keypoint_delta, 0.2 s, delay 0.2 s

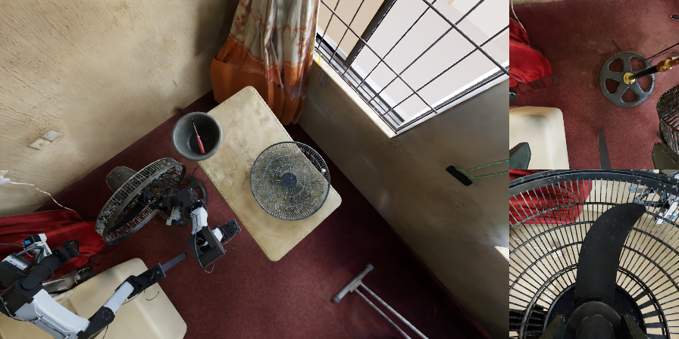R -456 984 28, -97 0 -24, 4 -99 -13, 43. L -751 883 -143, -25 88 40, 85 1 52, 92. Camera 1201, 1 98 20, 100 -1 0

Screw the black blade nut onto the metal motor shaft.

R494499505501495500501505501 L500500500500500500500500500
